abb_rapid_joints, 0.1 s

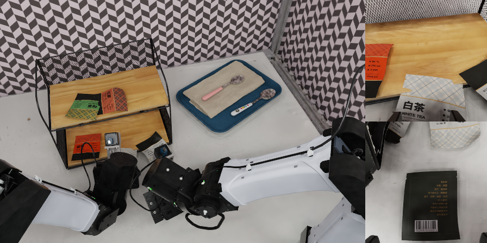R joints 55 88 43 -15 21 36, 243 -63 54, 56 17 -81, 24 -97 -3, 91. L joints -47 115 46 34 -34 -20, 377 42 39, 87 -12 -47, -14 -99 -1, 45. Camera -117 4 745, 63 -17 -76, -26 -96 0
T_ROB_R: MoveAbsJ [55.1,88.0,42.6,-15.4,21.5,35.9], vmax, fine, tool0;
T_ROB_R: g_MoveTo 91.0;
T_ROB_L: MoveAbsJ [-46.6,114.7,45.8,34.3,-34.0,-19.5], vmax, fine, tool0;
T_ROB_L: g_MoveTo 44.5;

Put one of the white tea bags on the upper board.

T_ROB_R: g_MoveTo 91.6;
T_ROB_L: MoveAbsJ [-46.6,114.7,45.7,34.5,-34.0,-19.5], vmax, fine, tool0;
T_ROB_L: g_MoveTo 41.6;
